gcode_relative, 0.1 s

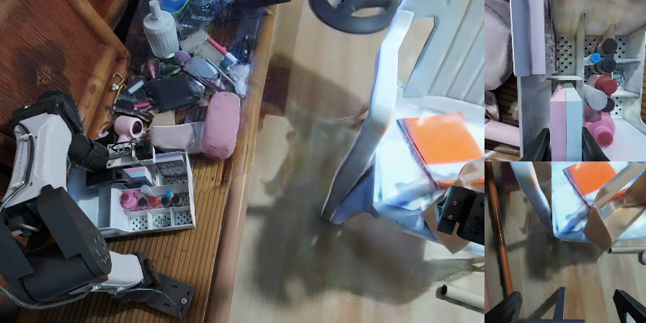R 276 -274 303, 45 1 -89, 0 -100 -2, 92. L 206 351 111, 14 -32 -94, -89 -45 2, 32. Camera 41 21 803, 37 13 -92, 33 -94 0

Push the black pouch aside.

T2 G91 G1 X-0.3 Y-0.9 Z13.8 A2.5 B-2.7 C-0.2 S32.4
